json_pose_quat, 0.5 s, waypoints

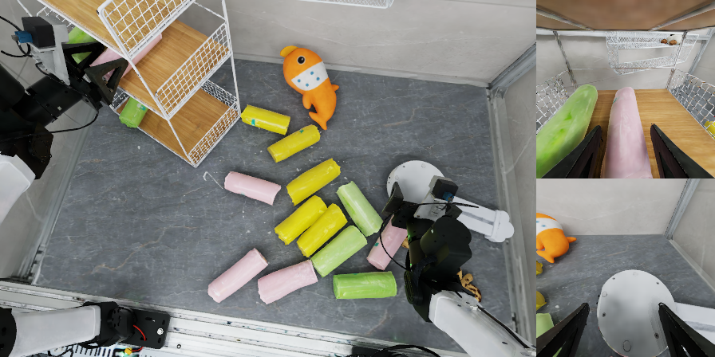R 378 -309 84, 92 -9 -39, -9 -100 1, 88. L 481 338 295, 87 -47 -13, -47 -88 0, 60. Camera 150 -3 723, 31 5 -95, 15 -99 0
{"right": {"position": [0.378, -0.309, 0.084], "rotation": [0.031, 0.834, -0.036, 0.550], "gripper": 0.088}, "left": {"position": [0.481, 0.338, 0.295], "rotation": [0.161, 0.728, -0.182, 0.641], "gripper": 0.060}}

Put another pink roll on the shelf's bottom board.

{"left": {"position": [0.486, 0.344, 0.280], "rotation": [0.152, 0.736, -0.173, 0.636], "gripper": 0.061}}
